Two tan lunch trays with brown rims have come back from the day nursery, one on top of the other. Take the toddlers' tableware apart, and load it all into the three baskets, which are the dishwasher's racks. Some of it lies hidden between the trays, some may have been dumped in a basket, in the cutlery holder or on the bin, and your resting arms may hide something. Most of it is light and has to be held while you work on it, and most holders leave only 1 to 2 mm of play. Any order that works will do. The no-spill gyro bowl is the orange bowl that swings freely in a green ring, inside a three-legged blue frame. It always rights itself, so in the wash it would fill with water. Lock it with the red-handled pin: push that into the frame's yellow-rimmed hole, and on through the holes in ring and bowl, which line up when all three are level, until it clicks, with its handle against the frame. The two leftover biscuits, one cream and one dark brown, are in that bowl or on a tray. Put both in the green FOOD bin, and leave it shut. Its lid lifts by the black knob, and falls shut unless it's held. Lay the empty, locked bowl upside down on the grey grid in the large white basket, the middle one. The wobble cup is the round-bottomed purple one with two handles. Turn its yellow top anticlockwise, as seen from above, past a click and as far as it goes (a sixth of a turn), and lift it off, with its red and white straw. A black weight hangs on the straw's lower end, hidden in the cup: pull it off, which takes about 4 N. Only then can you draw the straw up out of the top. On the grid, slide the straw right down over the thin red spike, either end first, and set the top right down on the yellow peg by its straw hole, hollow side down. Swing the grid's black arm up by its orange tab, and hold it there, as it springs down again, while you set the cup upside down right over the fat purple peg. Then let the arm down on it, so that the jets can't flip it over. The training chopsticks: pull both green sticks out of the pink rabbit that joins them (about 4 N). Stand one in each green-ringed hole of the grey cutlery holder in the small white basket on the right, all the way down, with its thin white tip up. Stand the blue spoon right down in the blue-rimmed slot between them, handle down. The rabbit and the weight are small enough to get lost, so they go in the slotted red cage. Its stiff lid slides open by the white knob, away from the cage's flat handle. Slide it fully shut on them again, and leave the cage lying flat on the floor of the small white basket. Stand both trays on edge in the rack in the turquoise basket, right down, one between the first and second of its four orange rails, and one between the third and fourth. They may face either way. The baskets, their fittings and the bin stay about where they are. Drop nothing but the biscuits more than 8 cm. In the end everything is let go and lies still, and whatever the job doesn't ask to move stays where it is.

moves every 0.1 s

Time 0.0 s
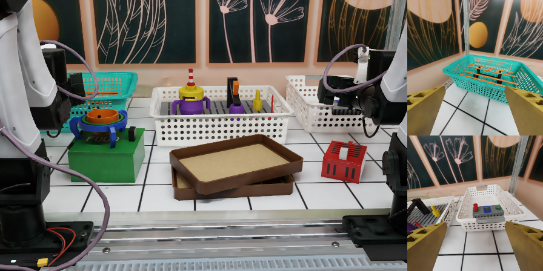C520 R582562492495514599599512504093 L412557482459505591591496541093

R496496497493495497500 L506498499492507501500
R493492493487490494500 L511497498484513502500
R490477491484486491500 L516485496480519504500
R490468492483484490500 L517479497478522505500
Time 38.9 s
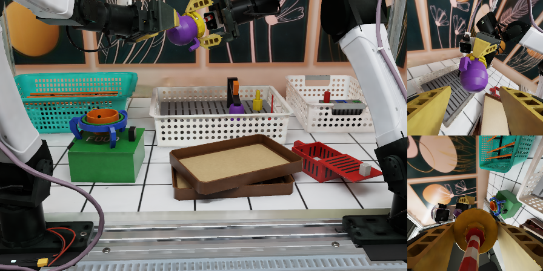C520 R492527495406526476527596499061 L481526483579519558561467428075

L513503509500500499500
L516503511
L517495510502500498500
L516487509504499497500
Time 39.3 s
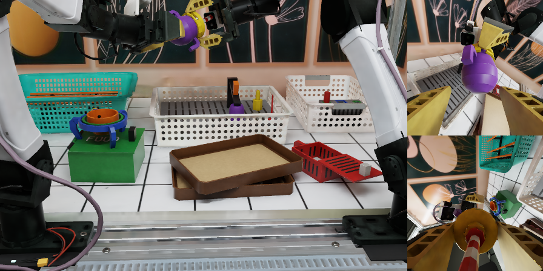C520 R492527495406526476527596499061 L484532486579524557561463430075

L514483509506499497500
L511480508506499497500
L510479508507500497500
L511478509507500497500
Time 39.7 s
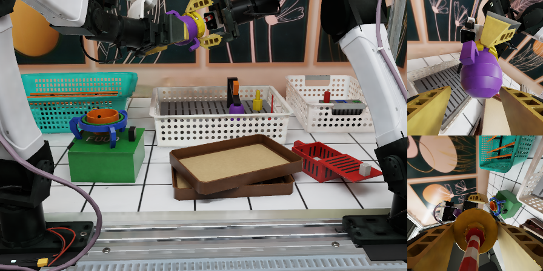C520 R492527495406526476527596499061 L486534487579524557562463431075

L513478509507500497500
L514479509506500497500
L512478507506500497500
L509477506506500497500
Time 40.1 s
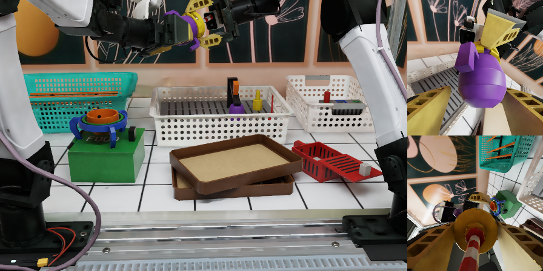C520 R492527495406526476527596499061 L488534488579524557562463430075

L507477504506500497500
L507477504506500497500
L507478504506500497500
L507478504506500497500
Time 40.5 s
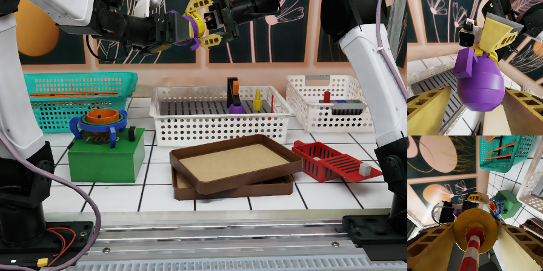C520 R492527495406526476527596499061 L488532489579522557561464430075

L505481503506500498500
L503489502504500498500
L501496501
hold
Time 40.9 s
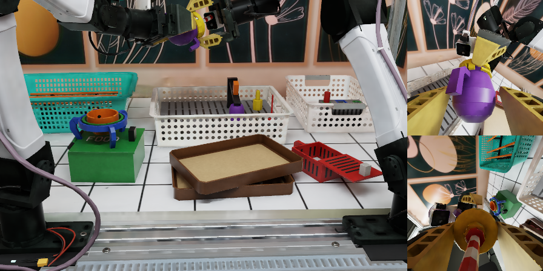C520 R492527495406526476527596499061 L489528490579518558561466428075

hold
L500502499
L500502499
L500502499
L500502499
L500502499
L500502499
L500502499
L499502499
L499502500
L499502500
L499502500
L499502500
L499502500
L500502499
L500502499499500501472
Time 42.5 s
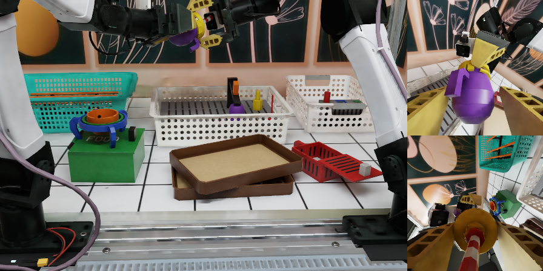C520 R492527495406526476527596499061 L490528490579518558560466428075

L500502500499500501472
L500502500499500501485
L500502499499501500487
L501501498489504491487
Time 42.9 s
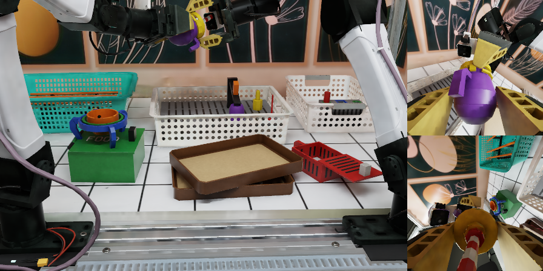C520 R492527495406525476527596498061 L489528490579518559561466429062

L501499497480507481487
L503498496470511471490
R499498501 L503495495465512464490
R499497501 L503494495463513462490
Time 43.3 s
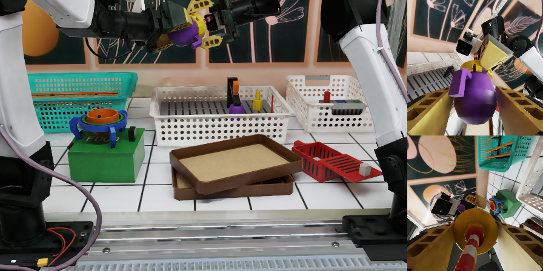C520 R492528495406526476527596497061 L490528490586512550544435438062

R499497500 L502492494463513461490
R499497500 L501493494463513462490
R499497499 L501493493464513463490
R499497499 L500495493471511470490
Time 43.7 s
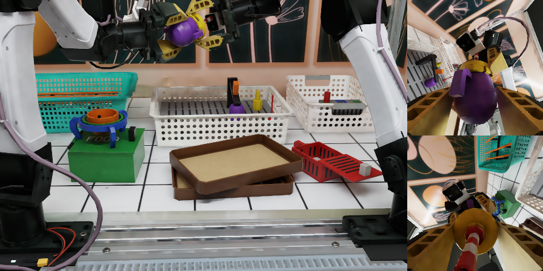C520 R492528495406526477528596497061 L490529490591497541515409460062

R498497498 L500496494477509476490
R498497498 L500496494485507485490
R498497498 L500497494491505491490
R498497499 L500497494496503495490
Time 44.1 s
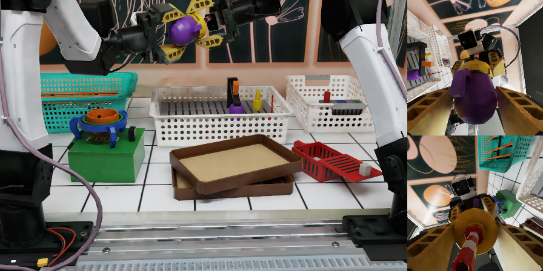C520 R492527495406525476527596498061 L490528490592487538496402478062

R498498499 L500498495499502497490
R499499500 L499499496499502498490
R499499500 L499499496499502498490
L499498496499502498490
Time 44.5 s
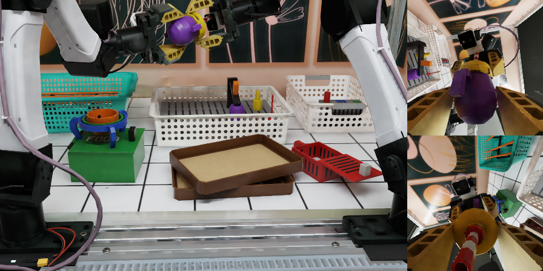C520 R492527495406525476527596497061 L490528490592486537494403478062

L501498497
R500499502 L500499498
R500499502
R500500503
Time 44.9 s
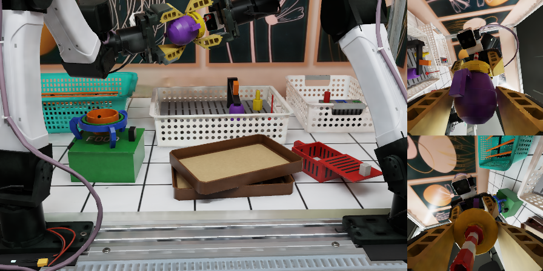C520 R492527494406525475527596496061 L490528489592485536493403478062

R500500503
R500500503503500500490
R500500503503500500490
R500501503
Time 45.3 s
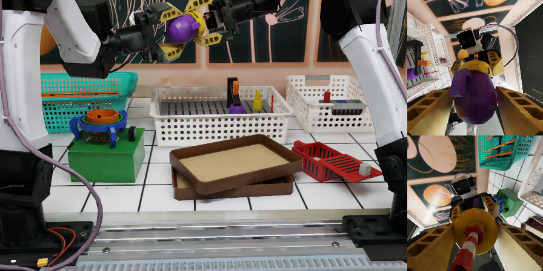C520 R492526494407526476528596497061 L489527489592484536492403477062

R500503503 L501502501
R500503503 L501503501
R500503503 L501503501
R500503503 L501503501
R500503503 L501503501
R500503503 L501503501
R500503502 L501503501
R500503502 L501502501
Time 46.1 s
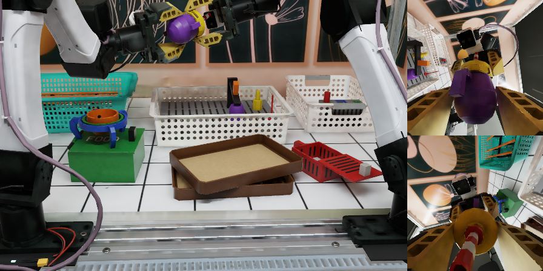C520 R492526494407526476527596497061 L489527489592484536493403477062

R499503502 L501503501
R499503502 L501502501
R499503502 L500503500502499505490
R500503502 L499503499506497510490
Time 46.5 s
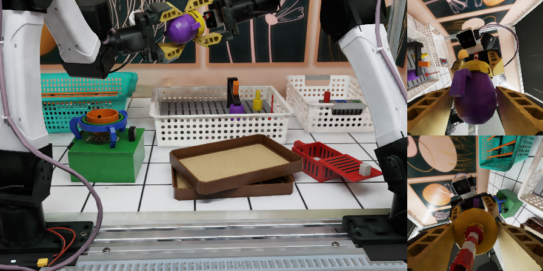C520 R491527494407526476527596500061 L489527489592485537494403476062

R500502501 L495503495506498509490
R500499500 L493501491506499507490
R500498500497501500490 L491501488506500505490
R501498500496502499490 L492502488506501504490
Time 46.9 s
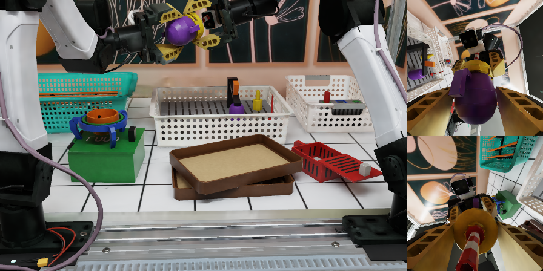C520 R490527494407526475526596503061 L488528489592489539499403476062

R502498501496502499490 L493502486506501504490
R504499502496503499490 L493503486506502504490
R505499502496503499490 L492504484505502504490
R505499502496502499490 L491505483506503504490
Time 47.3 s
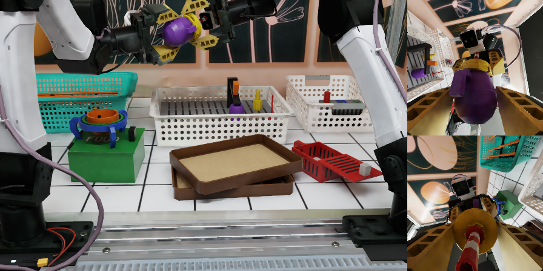C520 R490528494407525474526597502061 L487528488591490540499403477062

R506498502497502499490 L492504483506503504490
R506497501497502499490 L494503485507504504490
R505497499496502499490 L497501488508504504490
R502500493493501497490 L496491493512501502490
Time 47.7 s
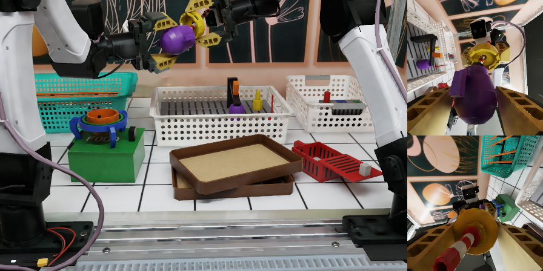C520 R492527497406525478524597504061 L486532485592493538500401484062

R499500489493499497490 L496487495514500502490
R499501489494499497490 L496487495515500502490
R500500490495499498490 L496488496514499502490
R500500492496499498490 L496487497514498502490
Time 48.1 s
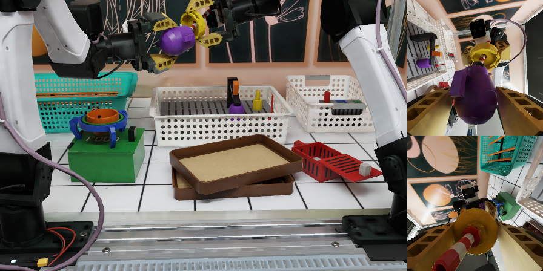C520 R492526496406525477526597501061 L486533484593494536500402482062

R499501494497499499490 L497487498513498501490
R498503496 L498488499511498500490
R498504498 L498490501508498500490
R498504499 L498494501504498500490
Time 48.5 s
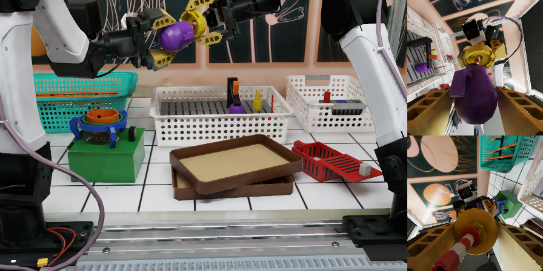C520 R492526495406525476526597500061 L485530483593491535501404473062

R499504501 L498496502
R499504501 L499498502
R499504502 L499500503
R500504502 L499501503
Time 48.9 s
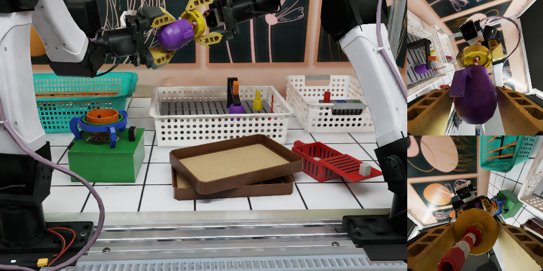C520 R492526494406525476526597500061 L485529483593491535501404471062

R500504502 L500500502
R500504502 L500500502
R500504502 L500501502
R499504501
R500504502
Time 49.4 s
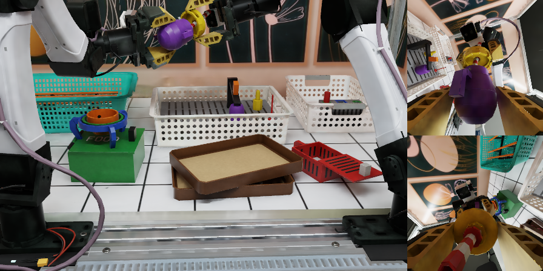C520 R492526494406525476526597500061 L485529483593490536501404471062

R500504502
R499503501
R500504501
R500503501
R499503501
R499503501 L491503492
R499503501 L483506484
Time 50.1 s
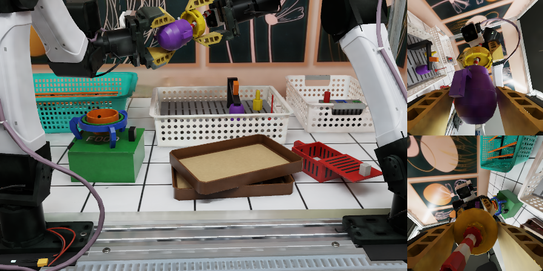C520 R492526494406525476526597500061 L484530483592491538502404472062

R500503501 L481514476492503501490
R500503501 L486518470487506502490
R499503501 L509526467472513504490
R500503501 L527539466456517505490
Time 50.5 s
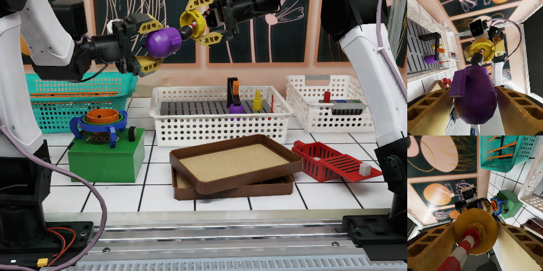C520 R492526494406525476526597500061 L480534476593497538503401485062

R500503501 L537548468445515508490
R500503501 L541551468441512511490
R500502501 L536547468442506518490
L531545467444502524490
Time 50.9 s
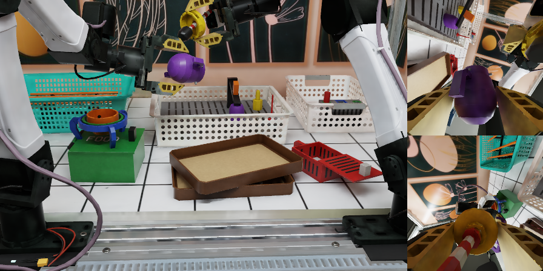C520 R492526494406525476526596499061 L491545469595520524513405528062

L526546462449500532490
L522549456452500538490
L516554452456501545490
L509560450460502551490
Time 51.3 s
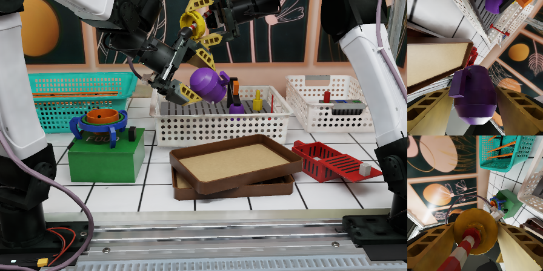C520 R492527494406525476526596499061 L503553459580559507543434562062

L504558448464505554490
L500553447467508555490
L496550452472508548490
L492550456475508541490
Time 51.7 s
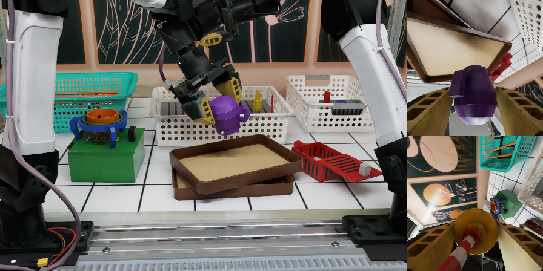C520 R492526495406525476526597499061 L511566449546588487570473566062

L485545465480504529490
L484539475484501519490
L485532481488499512490
L487532481489499509490
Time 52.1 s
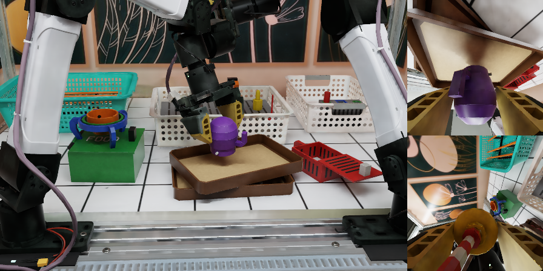C520 R492527495406525476526597499061 L509575446532593480574488566062

L489529482489499508490
L493522485490499507490
L495517487490500505490
L495515486490500505490
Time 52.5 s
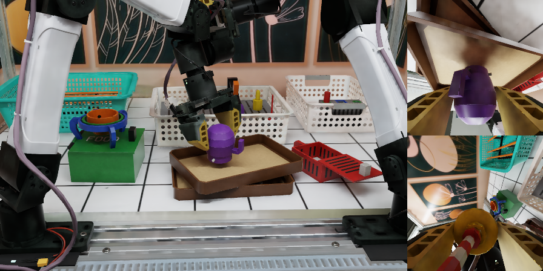C520 R492527495406525476526597499061 L508577445531593480574490566062

L495515485490500505490
L495515485490500505490
L495512485490500505490
L496507486492500504490
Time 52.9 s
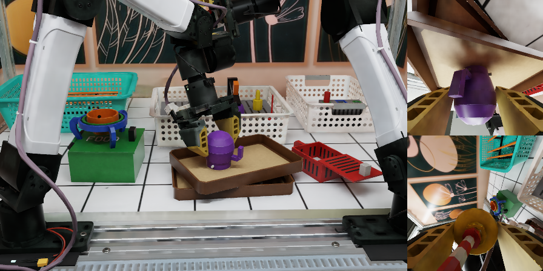C520 R492527495406525476526597499061 L507581445528593477574494567062

L496502487493500502490
L497500489495500502490
L497500492496500501490
L498500496
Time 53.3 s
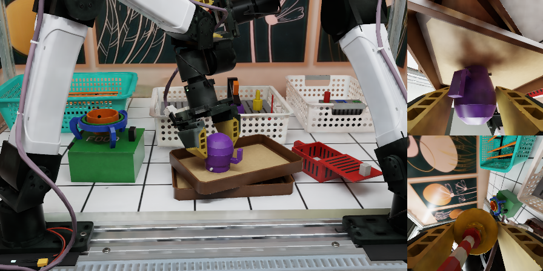C520 R492527495406525476526597499061 L507581442527592473574498567062

L499500498
L499500500
hold
hold
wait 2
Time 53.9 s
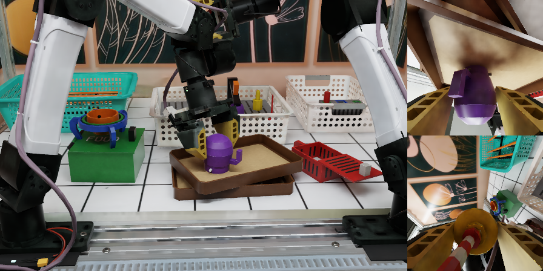C520 R492527495406525476526597499061 L506581441526592471574499567062

R523503508490510492490 L500500502501500500515
R547506516481519485490 L500500502501500500515
R571506522474529480490 L495489504500500501512
R588497523473535478490 L490479508
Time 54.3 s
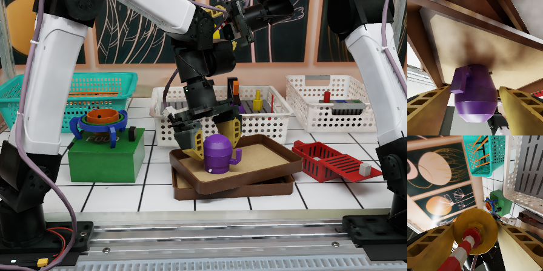C520 R504534501407533486535591477061 L506580441526592470574501567075

R578487513479531481490 L490468512
R561480504485525485490 L490460517503501498500
R534482495490515490490 L497456529512506486500
R516486490493509493490 L502454538520511474500
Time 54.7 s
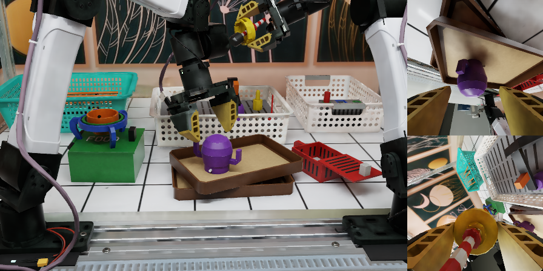C520 R522532507410543503538581456061 L504572446529591472575496566075

R508488489495505495490 L508450547530516465492
R506486489497504496490 L515446555539520459492
R505485489499503497490 L519448556546523460490
R504484489499502498490 L521451557550524461494
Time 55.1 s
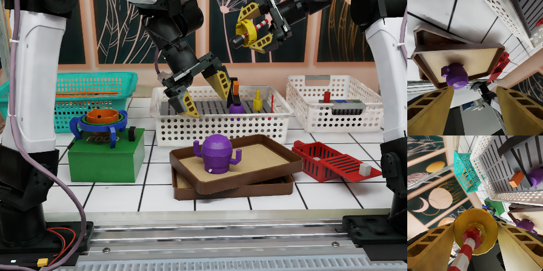C520 R523533506411546503539579453061 L504562458555583488575457550065

R503484490 L521450557554525464492
R502488493 L519445558558524466495
R501494497 L518439557562523469493
L516436555565522471495
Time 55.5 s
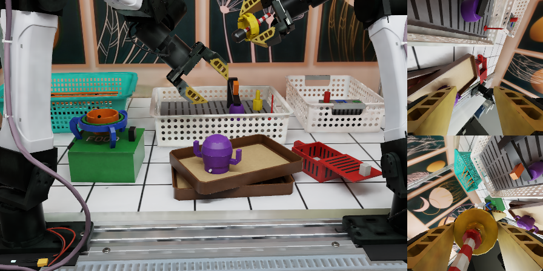C520 R524529504412547503539578452061 L508556472575566505565425512056

L514433552568521474495
R500499502 L511432550571519476500
R500499502 L508431548572517480500
R500499502 L507430545574515482500
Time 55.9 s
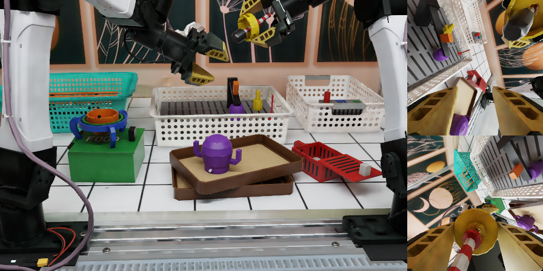C520 R524529504412547503539578451061 L510547484588544519548421462053

R499499502 L505433542572512485500
R499499502 L504441538569510487500
L502454531557506491500
R500502501 L501464525547504493500
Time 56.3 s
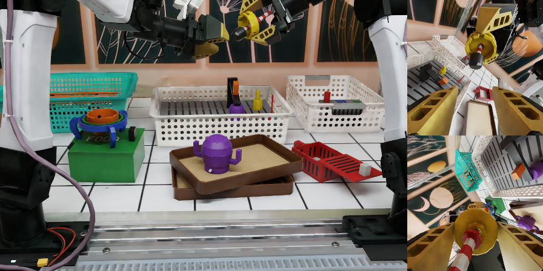C520 R524528504412547504539579452061 L511536493594523526535446423053

R500503501 L500471517534502495500
R499503501 L499474513526501495500
R499503500 L498478510519500496500
R499503501 L498481510516499496500
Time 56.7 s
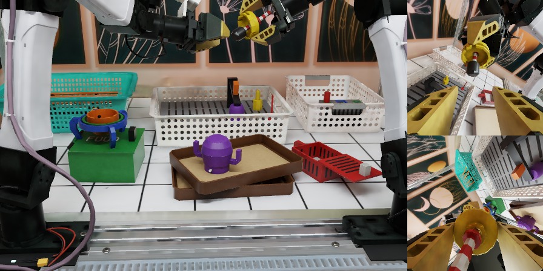C520 R524528504412547504539579452061 L512533495595518527532457416053

R500503501 L498483509514499497500
R500503501 L497484509513498497500
R500503501 L498485508512498497500
R500503501 L499486507510499497500
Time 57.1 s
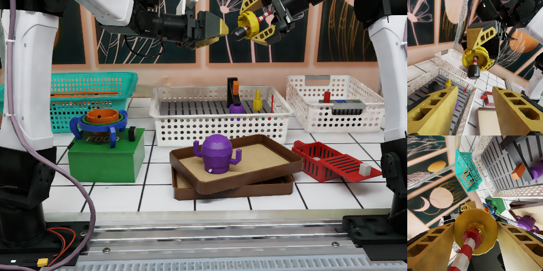C520 R524528504412547504539579453061 L511531496595515528532462413053

R500503501 L500489505507499498500
R499503500 L500493503505499498500
R499503500 L500495502503499499500
R500503500 L500497502
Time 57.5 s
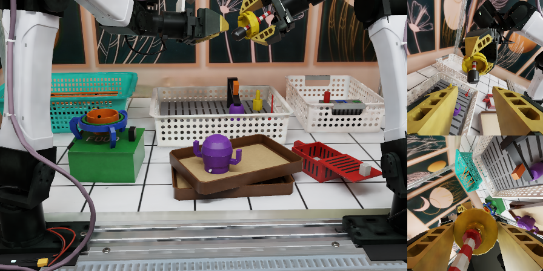C520 R524528504412547504539579453061 L511529497595511529531466411053

R500503501
R500503501
R499503500
R500502500
R500502500
R500502501
R500502500
hold
